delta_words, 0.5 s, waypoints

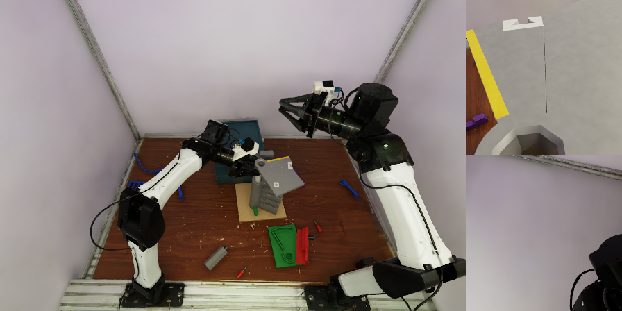R 134 348 458, -84 5 54, 15 98 14, 20. L 82 593 445, 93 33 -15, -18 6 -98, 43. Camera 874, 0 77 64, 100 0 0

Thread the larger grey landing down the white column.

R right 0 tipaway 0 close 1 L left 5 down 50 away 7 tipnear 2 ccw 3 tipleft 4 close 43
